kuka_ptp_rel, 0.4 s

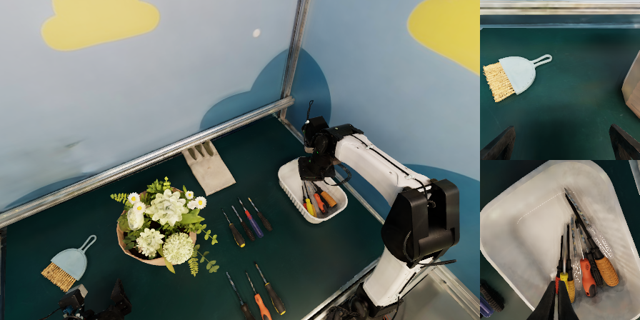R joints -13 109 90 -64 2 17, 373 -400 109, 10 -7 -99, -51 -86 1, 6. L joints 0 88 22 42 3 -1, 381 295 74, 90 -6 -43, -5 -100 3, 92. Camera 155 2 762, 50 -29 -82, -50 -87 1

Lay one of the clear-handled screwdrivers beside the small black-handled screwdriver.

R: PTP_REL {A1 -2.13, A2 -0.90, A3 -1.10, A4 0.90, A5 -1.00, A6 -6.32}
R: GRIP(11.2)
